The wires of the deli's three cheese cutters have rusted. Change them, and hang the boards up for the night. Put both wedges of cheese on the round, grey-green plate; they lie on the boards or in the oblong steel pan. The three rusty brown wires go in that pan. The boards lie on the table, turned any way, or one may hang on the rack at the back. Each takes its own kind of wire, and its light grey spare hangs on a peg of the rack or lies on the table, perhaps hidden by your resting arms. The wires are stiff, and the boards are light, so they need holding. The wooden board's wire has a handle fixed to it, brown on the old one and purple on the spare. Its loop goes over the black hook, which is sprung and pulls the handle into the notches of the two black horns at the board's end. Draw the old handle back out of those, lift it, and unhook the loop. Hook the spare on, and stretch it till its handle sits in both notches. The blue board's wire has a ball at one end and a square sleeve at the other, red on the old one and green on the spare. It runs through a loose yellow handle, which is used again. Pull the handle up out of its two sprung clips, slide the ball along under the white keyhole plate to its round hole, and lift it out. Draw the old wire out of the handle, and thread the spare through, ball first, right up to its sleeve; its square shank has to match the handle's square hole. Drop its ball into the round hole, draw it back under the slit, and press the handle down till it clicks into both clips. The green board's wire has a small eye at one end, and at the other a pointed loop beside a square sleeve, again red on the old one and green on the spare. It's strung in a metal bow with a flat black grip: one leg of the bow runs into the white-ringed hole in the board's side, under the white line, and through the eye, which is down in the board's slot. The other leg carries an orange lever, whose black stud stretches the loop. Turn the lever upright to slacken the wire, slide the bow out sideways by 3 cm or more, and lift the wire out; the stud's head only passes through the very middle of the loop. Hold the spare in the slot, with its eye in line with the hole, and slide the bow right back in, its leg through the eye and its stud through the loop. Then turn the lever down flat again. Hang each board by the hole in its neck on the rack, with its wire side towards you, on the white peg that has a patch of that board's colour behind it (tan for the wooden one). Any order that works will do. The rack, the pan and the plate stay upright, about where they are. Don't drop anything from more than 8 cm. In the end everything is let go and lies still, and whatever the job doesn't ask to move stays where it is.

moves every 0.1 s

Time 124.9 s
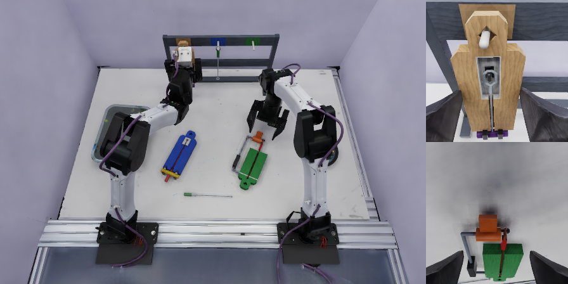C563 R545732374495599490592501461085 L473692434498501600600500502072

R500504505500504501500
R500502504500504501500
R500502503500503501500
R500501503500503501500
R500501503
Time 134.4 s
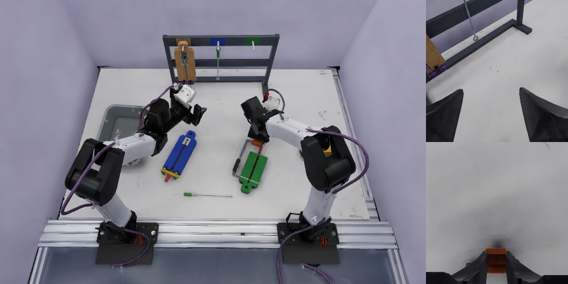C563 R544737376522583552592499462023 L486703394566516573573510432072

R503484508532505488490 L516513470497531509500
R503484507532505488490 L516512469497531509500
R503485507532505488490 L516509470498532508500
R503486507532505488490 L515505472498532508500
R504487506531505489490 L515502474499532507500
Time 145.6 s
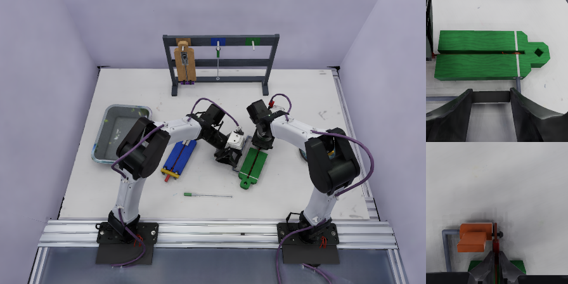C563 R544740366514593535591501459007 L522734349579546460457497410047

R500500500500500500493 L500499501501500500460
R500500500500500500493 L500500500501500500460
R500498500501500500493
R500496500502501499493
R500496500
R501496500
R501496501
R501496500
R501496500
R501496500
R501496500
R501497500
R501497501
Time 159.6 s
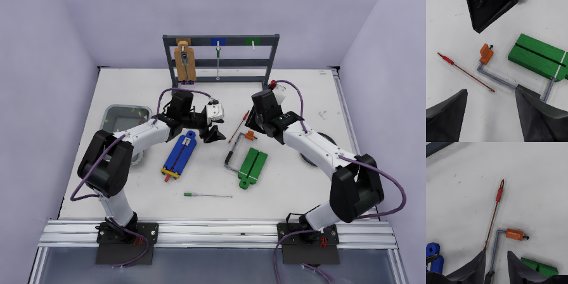C563 R533711376493570571592532478029 L509711371592537511509507401061

R490481481515488507500 L497483529504480495500
R490476477517487508500 L498480531505478494500
R489470478520486509500 L498477532506477493500
R490481480515488507500 L499481527505480494500
R490475476517487508500 L499478529506479494500
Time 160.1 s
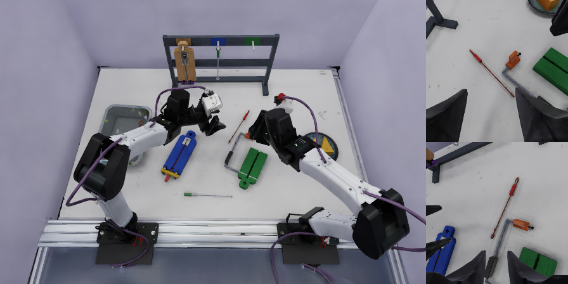C563 R533703366479555581591541495029 L507706380588532534533509406061

R489470477519486509500 L500476530506477493500
R490481479515488506500 L500479525506481494500
R491477475517487507500 L499476528506479493500
R489473474519486507500 L497473530507476492500
R491483478515488505500 L498476526506480493500
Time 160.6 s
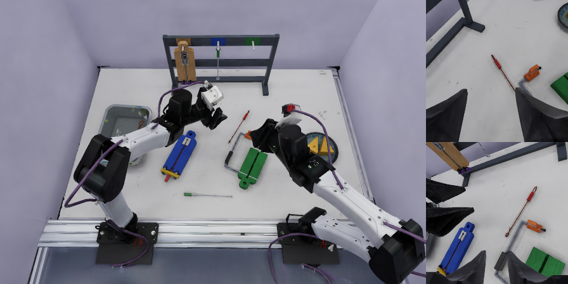C563 R532695357467537587587548513029 L507702387579528554553510416061

R485485492514489505500 L498472529507478492500
R479489509512490504500 L497467532508476492500
R480498511509491502500 L497462537510472491500
R485501507506493501500 L498457540511470490500
R490499501505494501500 L497457541511469489500
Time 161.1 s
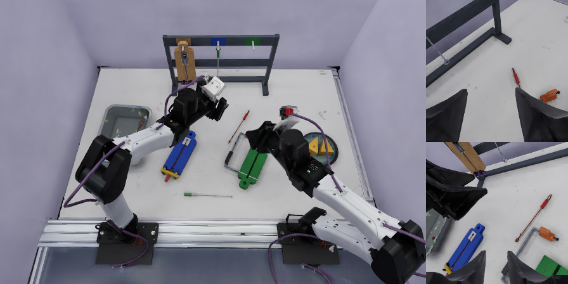C563 R528693358460528587585548523029 L506693394565521573573511433061

R493493500505495502500 L494463542509468490500
R494495500504496502500 L493471542507467490500
R494497499504496501500 L492477541506467491500
R495498499503497501500 L492478539506467491500
R497499499502498500500 L491477537506467491500
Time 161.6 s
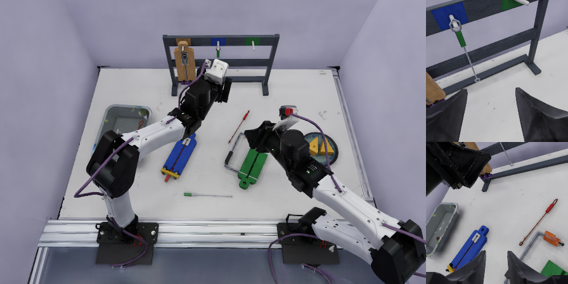C563 R526691358457525587583549527029 L505682407538510592592508461061

L490477536506467491500
L490480534505469491500
L491490526503475494500
L492500523501482496500
L495507520500488498500
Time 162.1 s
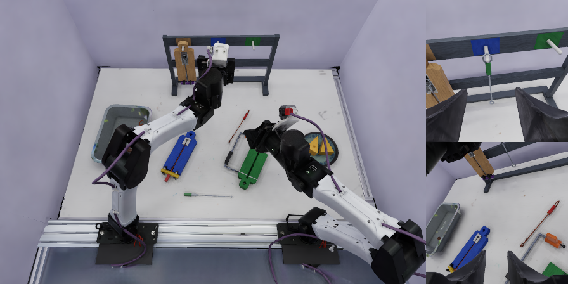C563 R526691358456524587583548528029 L503672416512501599599502488061

L498508521499491499500
L500508520499493499500
L500508519499494499500
L498508518500494499500
L497509518500494499500
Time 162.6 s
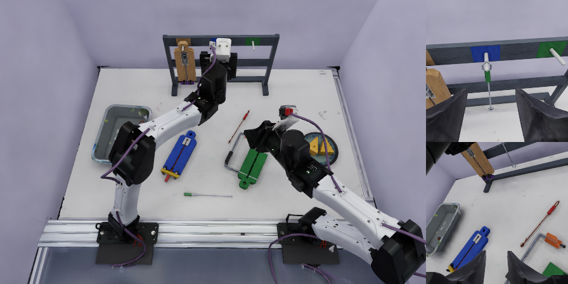C563 R526691358456524587583548528029 L504671420508501600600501492061

L496509519500494500500
L495510519499494500500
L495509516499495500500
L495510513499496500500
L496511510499496500500
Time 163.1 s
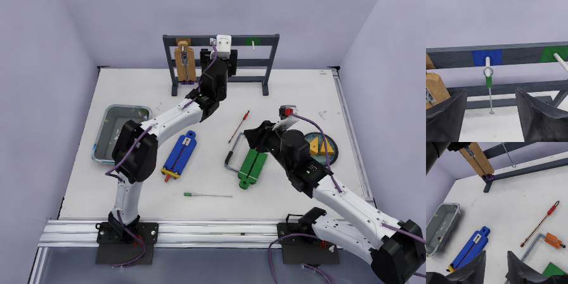C563 R526691358456524587583548528029 L504671422506501600600501493061

L497511510500496500500
L497510510500496499500
L497510510500496499500
L497509509500497499500
L497504506
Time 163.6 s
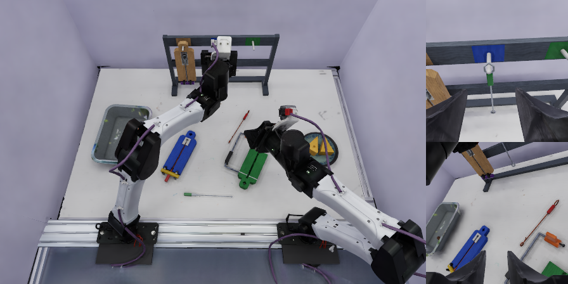C563 R526691358457524587583548528029 L504675424504503600600502496061

L498498503
L500492501
L501492500
L501495499
hold
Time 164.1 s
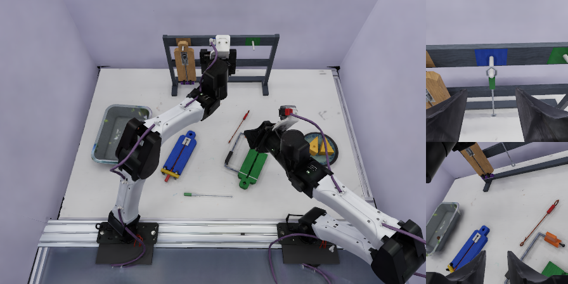C563 R526691358457524587583548528029 L503674425503501600600500497061

hold
hold
L501502499
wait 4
L501502499
hold
L500502499500500501474
L500501499500500501474
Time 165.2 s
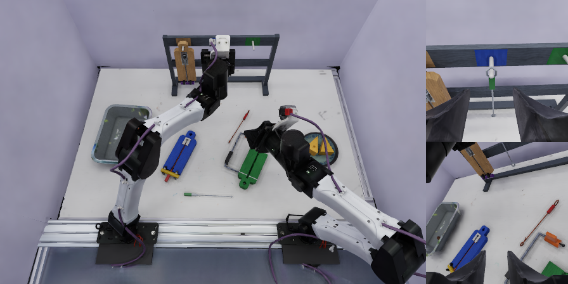C563 R526691358457524587583548528029 L503674425503501600600500497045

L500501499500500501481
hold
hold
hold
hold
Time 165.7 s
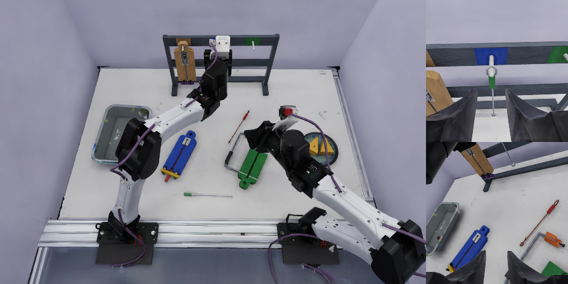C563 R526691358457524587583548528029 L503674425503501600600500497036

L500501503499500500500
L500503506
L501502511
L500502516
L500502520
L498505520
L498506518
L499506513
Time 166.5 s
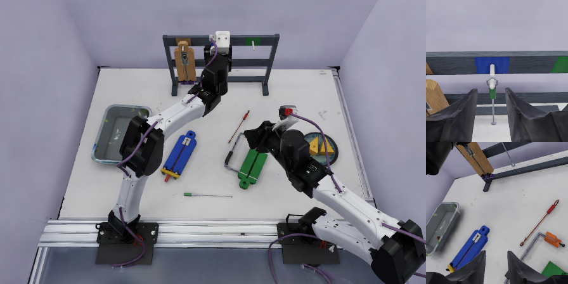C563 R526691358457524587583548528029 L503674430502500600600499498036

L501505512
L501504512
L501503515
L499505515
L499506512
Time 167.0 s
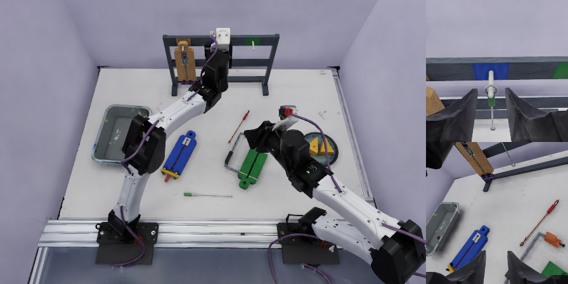C563 R526691358457524587583548528029 L504673433502500600600499498036

L499507509
L500505506
L501504506
L500503506
L500503506
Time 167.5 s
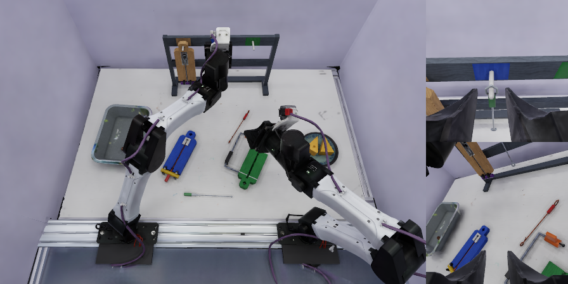C563 R526691358457524587583548528029 L504674433502501600600500498036

L500504505
L499504503
L500504501
hold
hold
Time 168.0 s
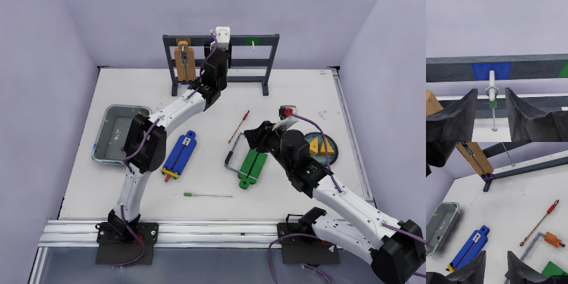C563 R526691358457524587583548528029 L503675434503503600600501497036

L501498500
hold
hold
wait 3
L500500501
L501500503
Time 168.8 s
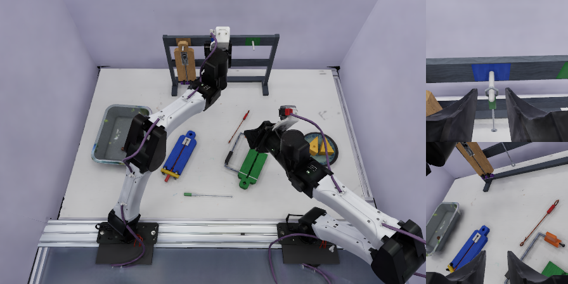C563 R526691358457524587583548528029 L504675435503502600600500497036

L500500503
L500501502
L499502500
hold
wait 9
L499501500500499501464
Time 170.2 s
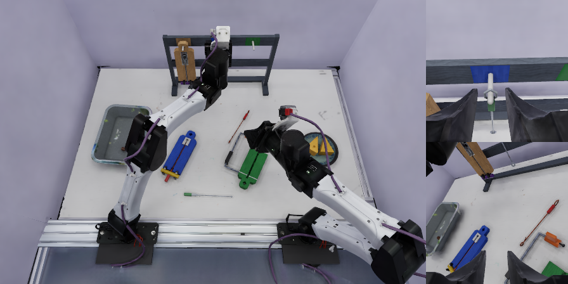C563 R526691358457524587583548528029 L504675435503502600600500497029

L499501500500499501464
L499501500500499501477
L499502500500499501484
L500501500500499501484
L500501500500499501484
R514503497494500496500 L500499499
R528507494488501491500 L500497498
